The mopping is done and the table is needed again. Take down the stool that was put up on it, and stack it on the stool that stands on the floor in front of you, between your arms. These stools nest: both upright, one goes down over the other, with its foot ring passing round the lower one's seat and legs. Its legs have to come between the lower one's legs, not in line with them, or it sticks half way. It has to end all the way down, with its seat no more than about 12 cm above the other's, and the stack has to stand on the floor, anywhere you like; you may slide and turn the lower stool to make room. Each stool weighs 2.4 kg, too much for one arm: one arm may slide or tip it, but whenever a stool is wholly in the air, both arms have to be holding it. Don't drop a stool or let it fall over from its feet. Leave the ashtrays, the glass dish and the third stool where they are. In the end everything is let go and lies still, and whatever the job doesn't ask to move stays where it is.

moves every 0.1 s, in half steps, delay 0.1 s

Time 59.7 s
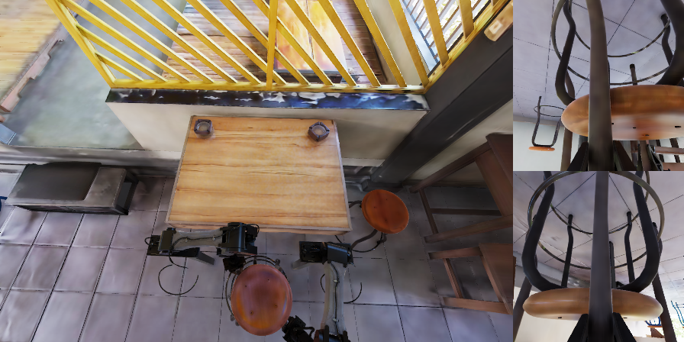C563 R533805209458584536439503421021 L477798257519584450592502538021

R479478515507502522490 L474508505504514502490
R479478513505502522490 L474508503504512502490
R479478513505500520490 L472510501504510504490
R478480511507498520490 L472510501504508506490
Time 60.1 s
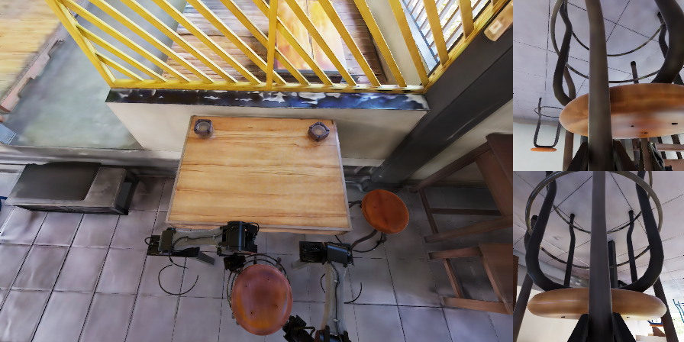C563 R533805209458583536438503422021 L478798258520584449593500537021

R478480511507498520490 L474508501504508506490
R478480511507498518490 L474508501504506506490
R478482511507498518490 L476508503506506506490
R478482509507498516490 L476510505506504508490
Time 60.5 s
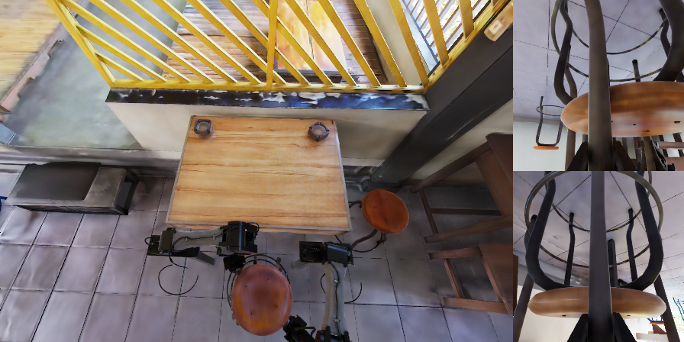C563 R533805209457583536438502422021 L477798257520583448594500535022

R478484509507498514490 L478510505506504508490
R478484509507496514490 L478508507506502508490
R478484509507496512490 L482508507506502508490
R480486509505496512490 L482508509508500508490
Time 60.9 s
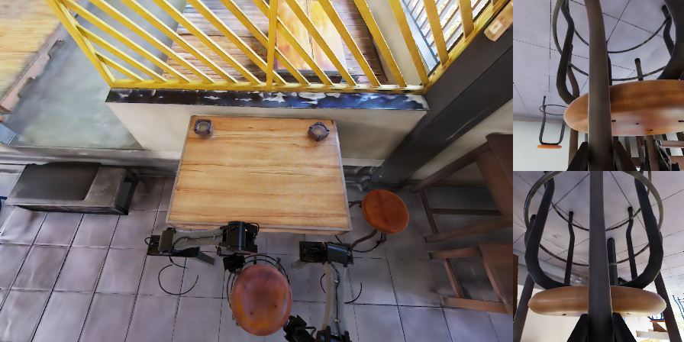C563 R533805209456582537437501422021 L477798257519583447594500533022

R480486509505496512490 L484508509508500508490
R482486507504496510490 L486508509508498506490
R482488501504496510490 L494508508506496504490
R484490499502496508490 L500508508506496504490
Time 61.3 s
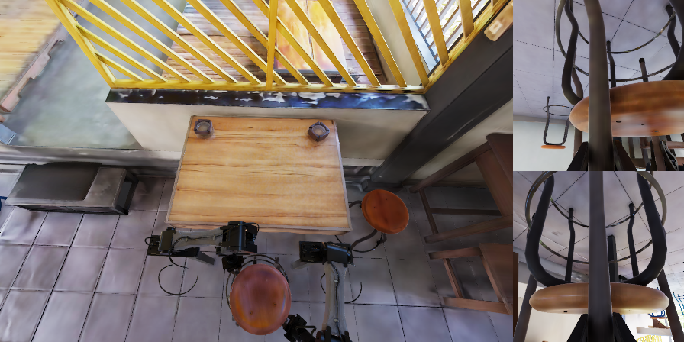C563 R532804211455581538437501422021 L475798257517583447595501531021

R486490497502496506490 L500508510506494504490
R486490497502496506490 L502506510506494502490
R486490497502496506490 L504504508504494502490
R488490497502496506490 L504504506502494502490
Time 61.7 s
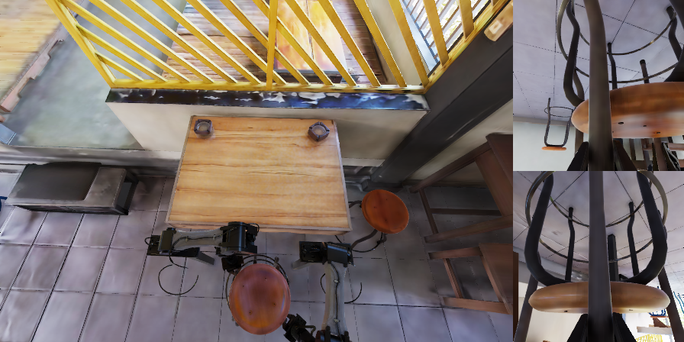C563 R532804211454581538437501423021 L474798257516584448595501531021

R488490497502496506490 L504502506502494502490
R490490494502494506490 L504502504
R490490494502494506490 L504500504
R490490494502494506490 L504500502
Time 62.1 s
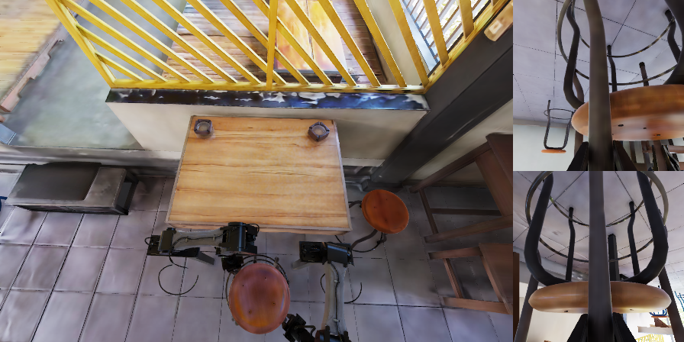C563 R532804211455581538436501423021 L474799257516585449595501531021

R490490494502494506490
R490490494502494506490
R490490494502494506490
R490490494502494506490
R490492494502494506490
R490492494502494506490
R490498496502496506490 L502506502
R492504500 L502510502
R492514502500496502490 L500518502498498498490
R494524504500498500490 L502526504
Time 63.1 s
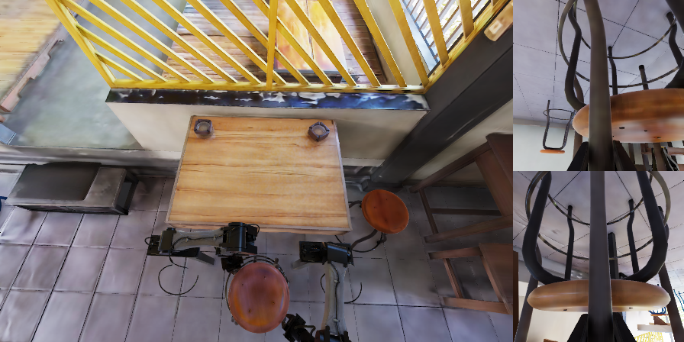C563 R531804211454580538437500423021 L474800257516585449595502532021

R494534506498498498490 L502530504
R496546508498500496490 L504532502496502494490
R498552508 L506534502496502494490
R500556508498498496490 L506536502496502494490
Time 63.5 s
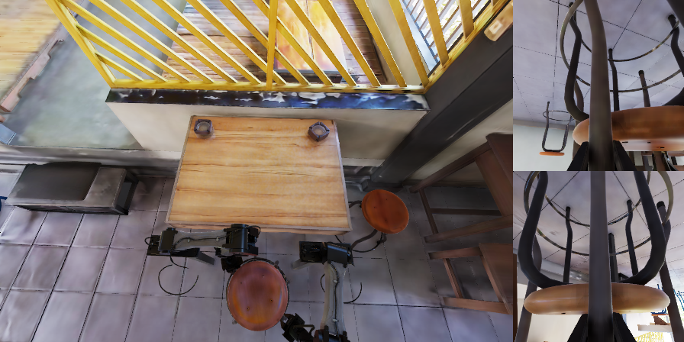C563 R530806211453580537436499423021 L473805258516585449595502532021

R502554508 L506534502496502494490
R504554506498498494490 L506532500496502494490
R504556506498500494490 L508534500494502494490
R504558504498500494490 L508536498494502494490
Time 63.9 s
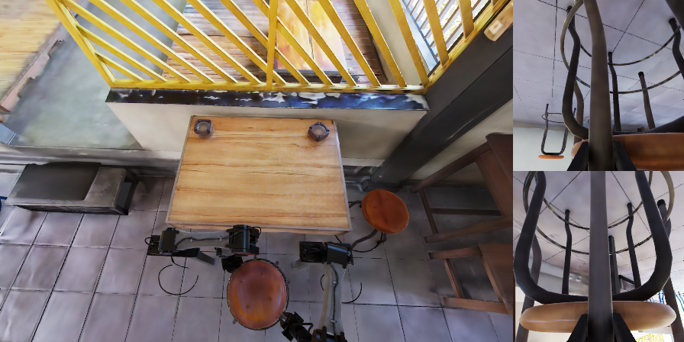C563 R530811212453580537436498423021 L473811258516585449595501532021

R504562502498500494490 L508540498494502494490
R504566504498498494490 L508542496494502494490
R506568504498498494490 L508544496494502494490
R506566502496500494490 L508542496494502494490
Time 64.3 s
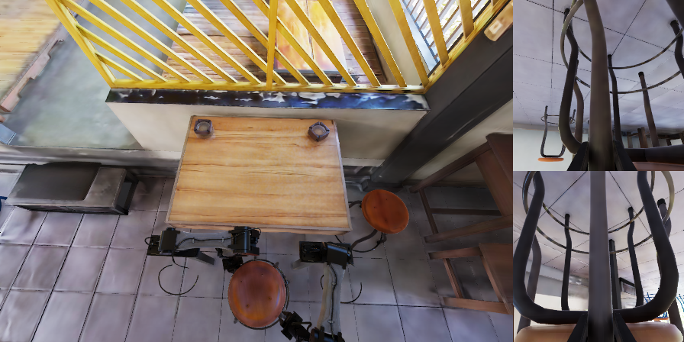C563 R530818212454581537437499423021 L473820258518584449595500532021

R504552500496500494490 L508528494494502496490
R504546498496500494490 L508522492492502496490
R504542494494500494490 L508520492492502496490
R504544494494500496490 L508520490492502496490
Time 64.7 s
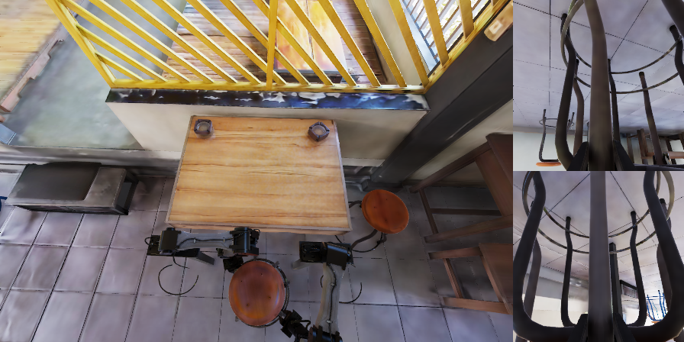C563 R531823213454581537437500422021 L473824259518584450595499532021

R502542492494500496490 L508518490490502496490
R502540492492502496490 L506518490490502498490
R502538494492502496490 L506518490490502498490
R502538494492502496490 L502518490492502498490
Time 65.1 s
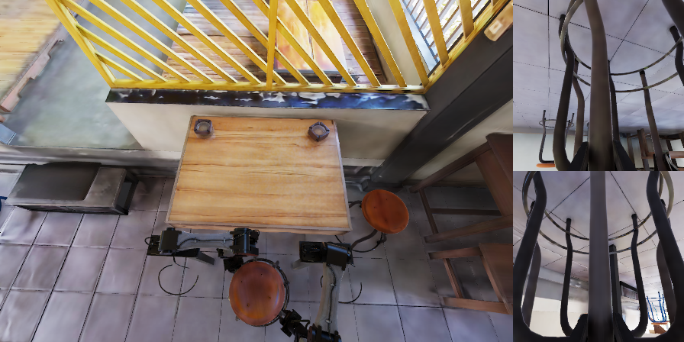C563 R531826213455581537437501422021 L473827258519584449595499532021

R502540494492502496490 L504520492492502498490
R502538494492502496490 L506520494494502498490
R502532496492504496490 L506516496
R502528496492504496490 L506514496
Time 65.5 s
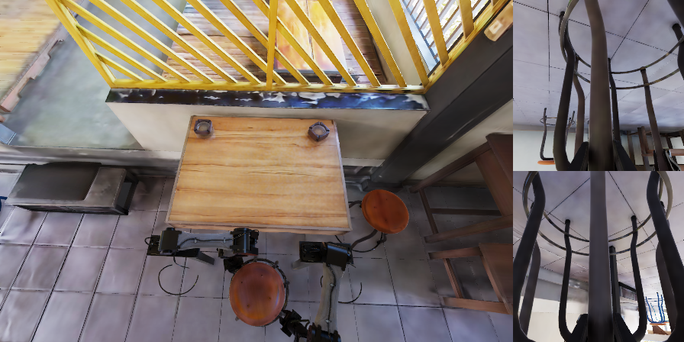C563 R531828213454581537438501421021 L473828258519583447595499532021

R502526496492504496490 L506512498
R500526496492504496490 L506512498
R500526496492504496490 L506512498
R502524496492504496490 L506512496
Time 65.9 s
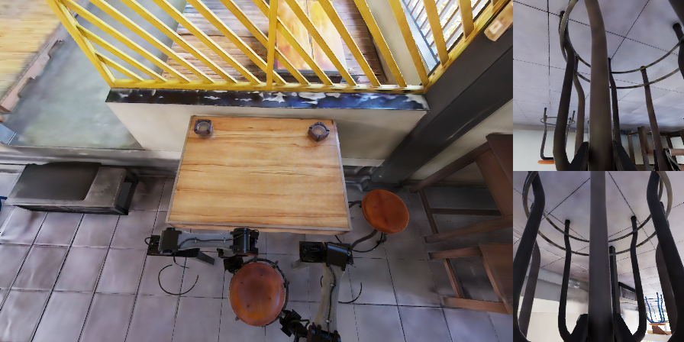C563 R531828212454581537438501421021 L473828258519583447595499532021

R504518496492504496490 L506510498
R500500500500500500490 L500500500500500500490
L500500500
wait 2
R500500500500500500529 L502500502500500500530
R500500500500500500529 L502500502500500500530
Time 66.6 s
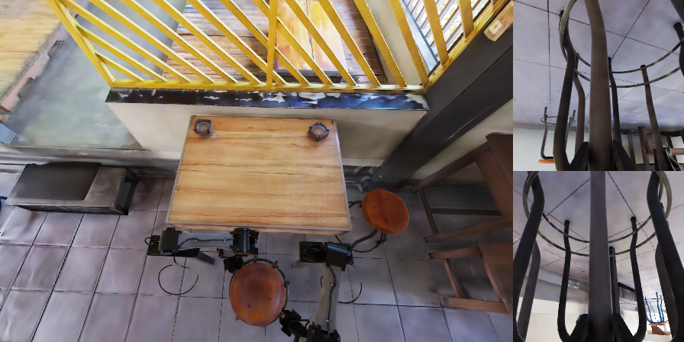C563 R530829212453580537439500421025 L473829258519583447595499531025

R502502500500500498524 L500500500500500500525
R523512511499504486500 L494500498
R527514515501504484500 L492498498
R525514515501504484500 L492498500
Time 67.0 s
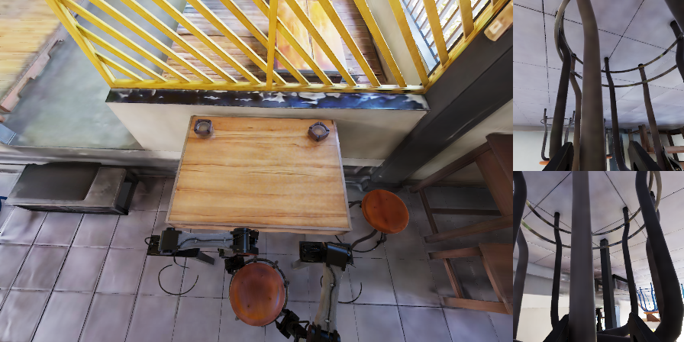C563 R528827211447577535440496420049 L475829258520582447595497531050

R525514513501504484500 L492498500
R532508509499502482500 L488488511504494502500
R536500500499502484500 L485478521508492500500
R541486486497500486500 L486456535516488493500
R545474470495500488500 L508438548521484485500
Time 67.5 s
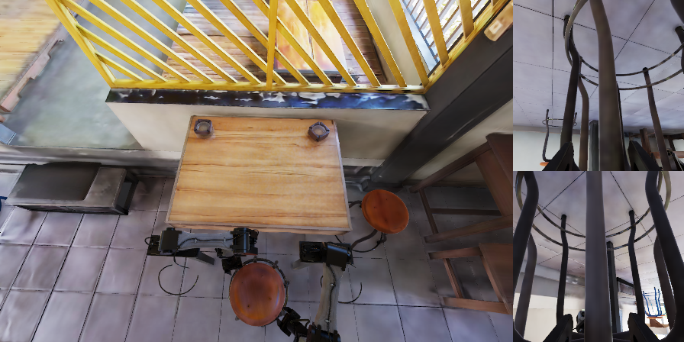C563 R530828213451579537439499421049 L468827260518585450595499532050

R550458456495498486500 L520420551527484479500
R552448458497500486500 L530412553529484473500
R549444476503502486500 L538410548529484467500
R546444492507504486500 L538412546528484465500
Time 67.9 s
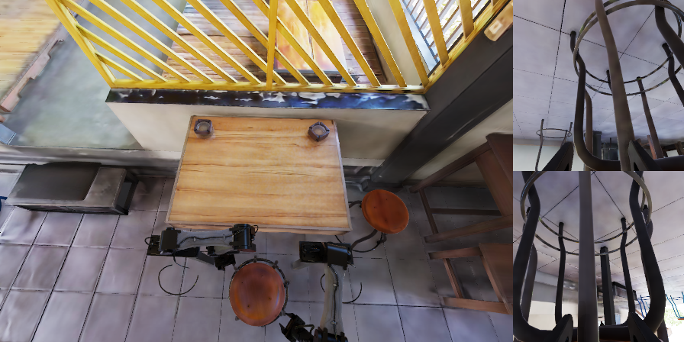C563 R534822205452582532440496420049 L462818265521589460593495536050

R538454508511504485500 L540422538525484467500
R535460514511504485500 L544430534521486469500
R529476517511504487500 L553450526515490473500
R525486517510502490500 L559464519509492476500
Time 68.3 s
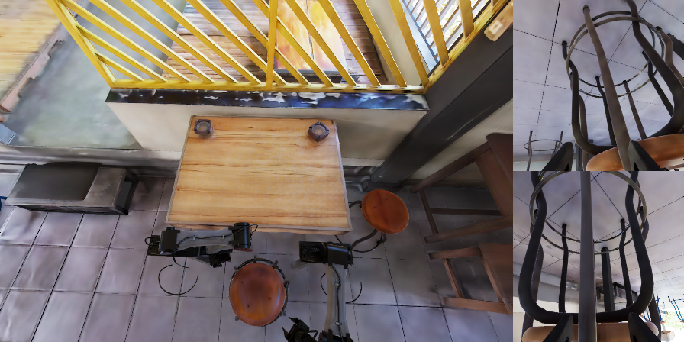C563 R537815203455583532439497421049 L459808269528591470590485540050

R523492513510500492500 L555476514505494480500
R521494513508500492500 L544480508503494484500
R521494511508500492500 L538482506503496486500
R521494511508500492500 L536482506503496488500
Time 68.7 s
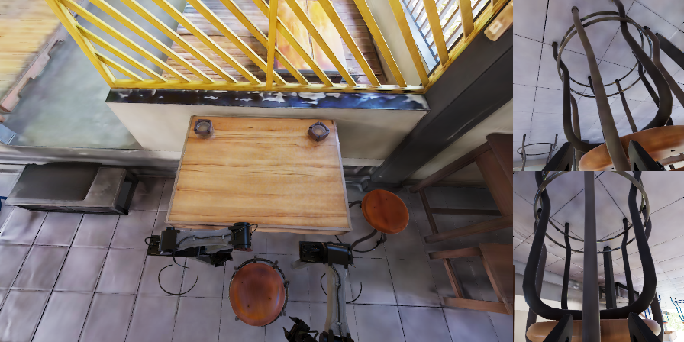C563 R538814204456583534438499422049 L462807270534590473589479541050

R516494507506500492500 L530484505502496490500
R512496505504500494500 L520488503502498492500
R506496502 L506496502
L498500500
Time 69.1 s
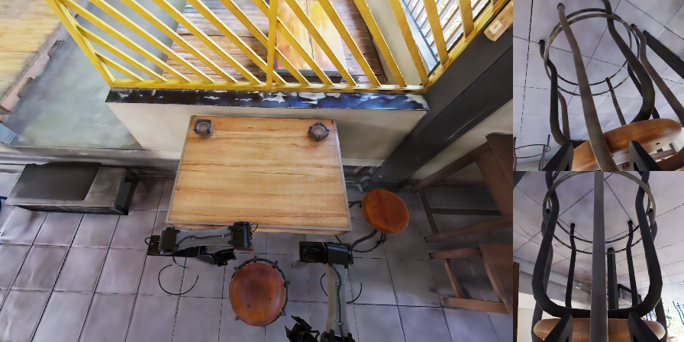C563 R540813205458584536438503422049 L467804271539589475587474542050

L496502498
L496502498
L496502498
L496502498
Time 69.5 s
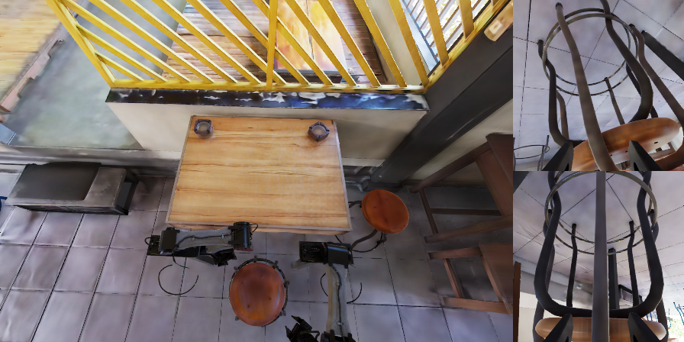C563 R540813205459584536438503422049 L467804271539589475587474543050

L496502498
L496502498
L496502500
L496502500
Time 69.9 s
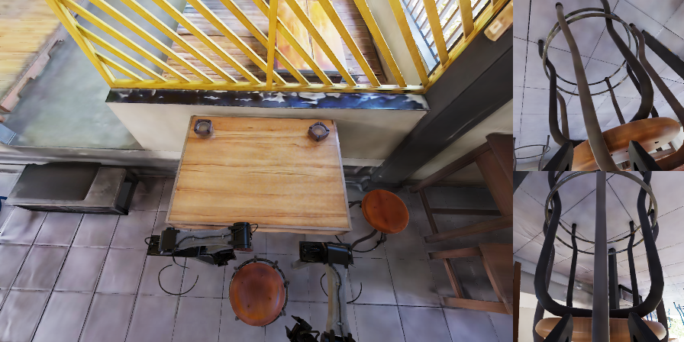C563 R540813205459584536438503422049 L467804271539589475587474542050

L496502500
L496502500
L496502500
L496502500
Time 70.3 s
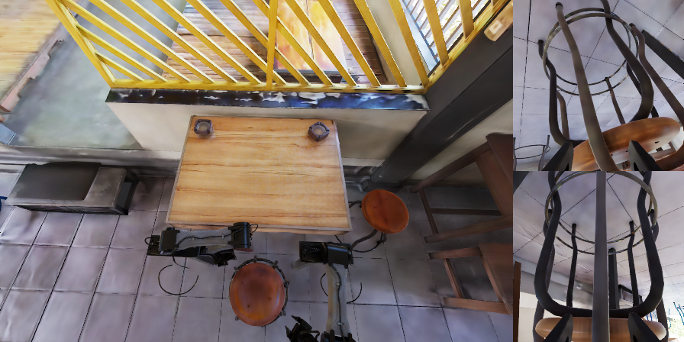C563 R540813205459584536438503422049 L467804271539589475587474542050

L496502500
L496502500
hold
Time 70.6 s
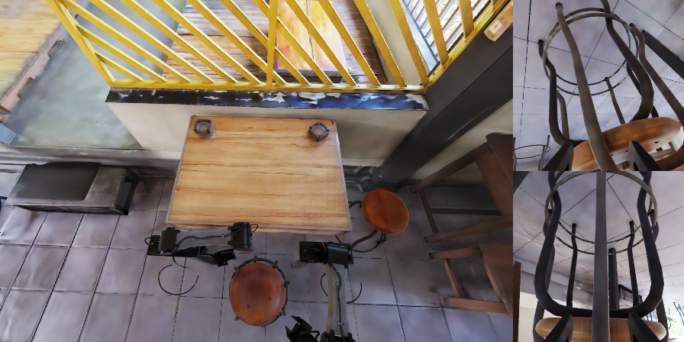C563 R540813205459584536438503422049 L467804271539589475587474542050

done
